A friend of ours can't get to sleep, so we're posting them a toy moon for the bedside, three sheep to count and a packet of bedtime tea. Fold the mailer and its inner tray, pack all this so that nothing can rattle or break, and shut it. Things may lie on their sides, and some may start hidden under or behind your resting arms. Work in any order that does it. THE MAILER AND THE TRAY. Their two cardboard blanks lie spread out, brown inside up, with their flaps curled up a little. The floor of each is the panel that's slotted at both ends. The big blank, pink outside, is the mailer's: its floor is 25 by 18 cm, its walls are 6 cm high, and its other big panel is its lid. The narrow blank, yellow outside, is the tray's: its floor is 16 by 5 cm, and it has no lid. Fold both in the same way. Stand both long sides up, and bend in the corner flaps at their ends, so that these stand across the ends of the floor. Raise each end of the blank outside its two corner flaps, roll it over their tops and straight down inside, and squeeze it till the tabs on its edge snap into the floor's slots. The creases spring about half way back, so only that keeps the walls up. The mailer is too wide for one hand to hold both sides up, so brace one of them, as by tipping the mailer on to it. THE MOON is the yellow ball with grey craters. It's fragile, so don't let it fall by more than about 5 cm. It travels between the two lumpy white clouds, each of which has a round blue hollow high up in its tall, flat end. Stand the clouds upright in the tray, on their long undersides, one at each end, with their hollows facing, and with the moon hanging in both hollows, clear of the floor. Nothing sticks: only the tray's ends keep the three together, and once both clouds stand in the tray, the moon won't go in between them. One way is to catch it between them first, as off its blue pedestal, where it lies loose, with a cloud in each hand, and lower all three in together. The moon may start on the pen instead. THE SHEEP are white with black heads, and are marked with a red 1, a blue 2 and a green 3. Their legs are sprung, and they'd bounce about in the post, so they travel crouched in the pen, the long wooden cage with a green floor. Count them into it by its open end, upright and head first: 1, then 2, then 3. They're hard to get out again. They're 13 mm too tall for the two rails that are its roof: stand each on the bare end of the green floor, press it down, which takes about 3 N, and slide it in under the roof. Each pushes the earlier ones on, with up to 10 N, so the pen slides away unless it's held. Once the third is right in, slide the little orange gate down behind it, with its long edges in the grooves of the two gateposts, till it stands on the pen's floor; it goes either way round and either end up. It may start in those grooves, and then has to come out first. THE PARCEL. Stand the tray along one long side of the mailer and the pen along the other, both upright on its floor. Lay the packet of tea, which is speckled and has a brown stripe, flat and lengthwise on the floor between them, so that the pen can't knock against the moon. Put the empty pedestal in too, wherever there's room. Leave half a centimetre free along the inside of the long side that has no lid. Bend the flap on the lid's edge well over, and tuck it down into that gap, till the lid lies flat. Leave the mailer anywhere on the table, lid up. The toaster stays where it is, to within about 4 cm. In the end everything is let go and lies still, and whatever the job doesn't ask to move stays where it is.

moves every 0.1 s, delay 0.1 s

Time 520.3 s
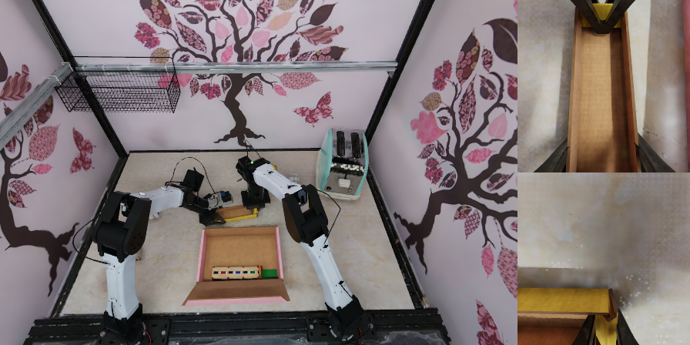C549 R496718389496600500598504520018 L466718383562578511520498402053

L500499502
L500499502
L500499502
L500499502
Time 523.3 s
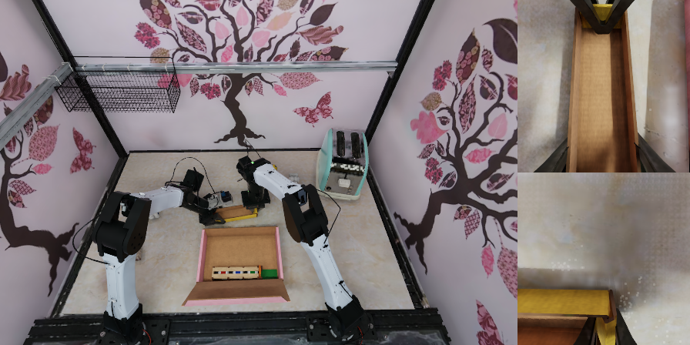C549 R496719389495600499598505520014 L466718383561578511520499402053

R498507495
R498507496
R498507496
R499507496
R499507496
R499507496
R499507496
R499506496
R499506496
R499506496
R499506496
R499506496
R499506496
R499506496
R499507496
R499506496
R499506496
R499506496
R499507496
R500504498499500500490
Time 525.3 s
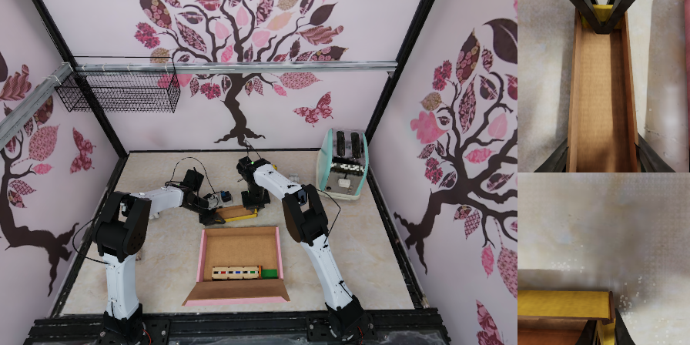C549 R496719389495600499598505520013 L466718383561578511520499402053

R501502500500500500490
R500503499500500500489
R499503498499500500492
R499503498499500500492
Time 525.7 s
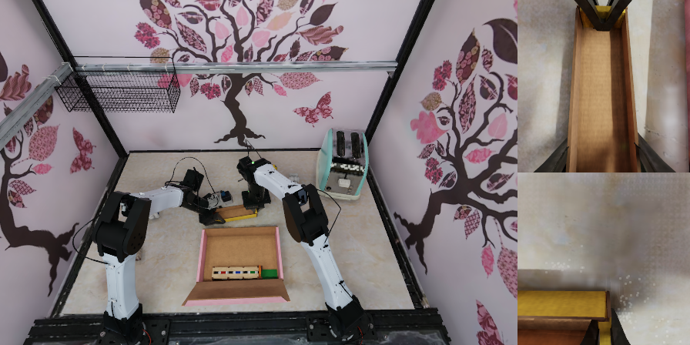C549 R497719389495600500598505520009 L466718383561578511520499402053

R499503498499500500493
R499502498
R499502498
R499503498
R499503499
R500501499 L501500500501500500516
R501500500 L501500500501500500516
L500495499500500501511
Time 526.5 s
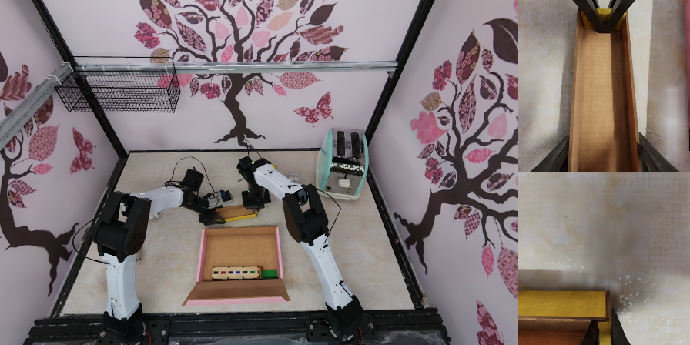C549 R497719389495600500598505520009 L467717384563577513520501402067

L498491495
L496480494497500504500
L495471491496500505500
L494477491496500505500
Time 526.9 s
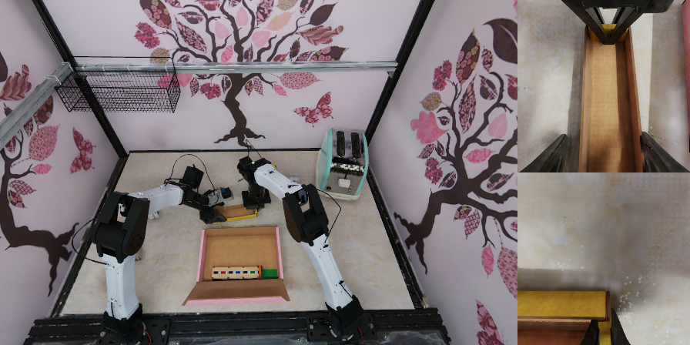C549 R497719390494600500598506519009 L467709386563576514519503402068

L489485489495499512500
L484497484491498519500
L477506481489498526500
L473511478488498530500
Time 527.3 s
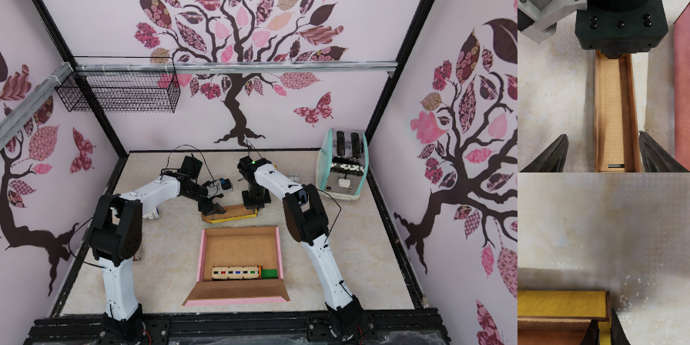C549 R497719390494600499598506520009 L466701388556581516519505402068

L469517476487498532500
L466521475486497533500
L466524476486497533500
L468527476486498531500
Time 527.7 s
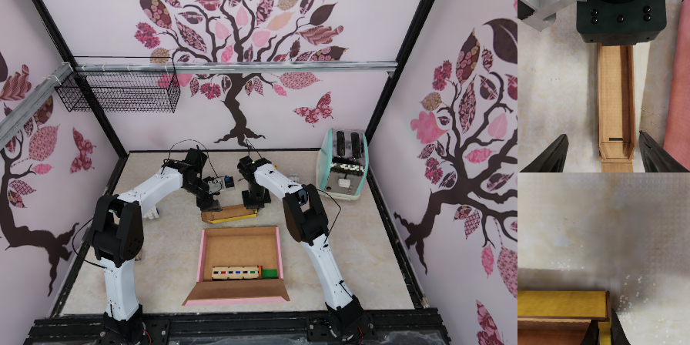C549 R497719390494600499598506520009 L462699386538592514519507402068

L469528476486498528500
L470526476487498527500
L470523478487498526500
L472520479488498526500
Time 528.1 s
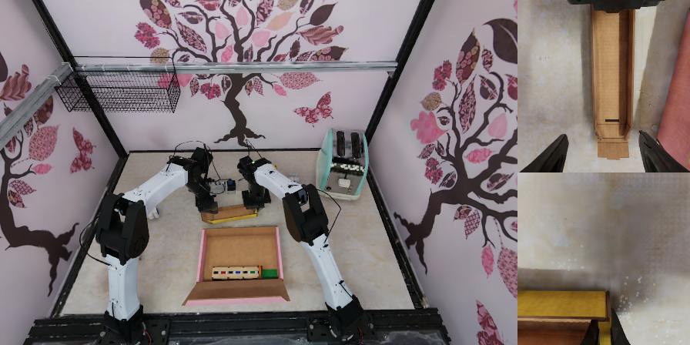C549 R497719390494600499598506520009 L459701384524597510519505402068

L475519480489498523500
L477519480489498518500
L479519481490498515500
L481518483491498513500
